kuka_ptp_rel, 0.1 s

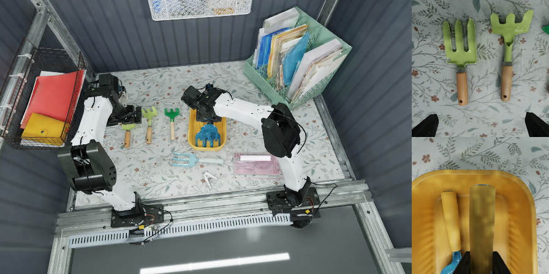R joints 47 120 100 -56 24 52, 363 -20 98, 45 -12 -89, -16 -99 5, 19. L joints 3 95 81 -63 0 3, 347 319 140, 23 0 -97, -1 -100 0, 90. Camera -163 38 922, 46 -3 -89, -10 -99 -2

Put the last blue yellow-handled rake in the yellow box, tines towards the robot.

R: PTP_REL {A1 0.04, A2 -0.17, A3 -0.16, A4 0.12, A5 0.14, A6 0.08}
R: GRIP(0.0)
L: GRIP(90.0)
